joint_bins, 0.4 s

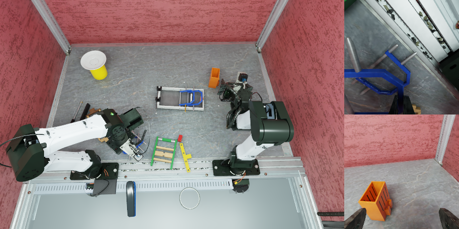R joints -2 88 14 65 2 5, 377 -326 125, 98 -8 -17, -9 -99 -7, 99. L joints -55 67 39 -63 -1 78, 93 177 63, -1 3 -100, -73 69 3, 6. Camera -195 -17 917, 46 -2 -89, -3 -100 0

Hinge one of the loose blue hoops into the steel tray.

128 128 128 128 128 128 254 131 132 133 131 132 119 0
